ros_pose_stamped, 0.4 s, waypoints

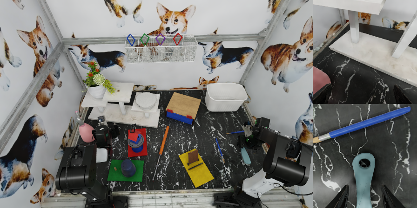R 277 -434 21, 27 -4 -96, -17 -99 0, 51. L 388 355 87, 89 22 -40, 24 -97 2, 91. Camera -129 67 884, 65 -1 -76, -3 -100 -1
right_pose: {position: {x: 0.2767, y: -0.4341, z: 0.0211}, orientation: {x: 0.987, y: -0.085, z: 0.138, w: 0.010}}
right_gripper: {position: 0.0507}
left_pose: {position: {x: 0.3877, y: 0.3550, z: 0.0872}, orientation: {x: -0.829, y: -0.107, z: -0.545, w: 0.060}}
left_gripper: {position: 0.0914}

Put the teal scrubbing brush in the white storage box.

right_pose: {position: {x: 0.2725, y: -0.4314, z: 0.0144}, orientation: {x: 0.988, y: -0.083, z: 0.132, w: 0.013}}
right_gripper: {position: 0.0500}
